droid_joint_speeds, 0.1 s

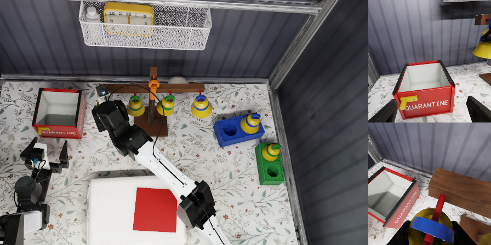R joints 42 140 138 -29 17 9, 525 114 214, 79 33 -51, 39 -92 1, 53. L joints 2 97 22 75 10 6, 415 289 159, 99 -13 0, -13 -99 -7, 92. Camera 2 -2 1205, 42 -13 -90, -6 -99 12

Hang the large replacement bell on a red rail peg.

[0.00, -0.04, -0.20, 0.15, 0.01, 0.00, 0.88, 0.00, 0.00, 0.00, 0.00, 0.00, 0.00, 0.00]
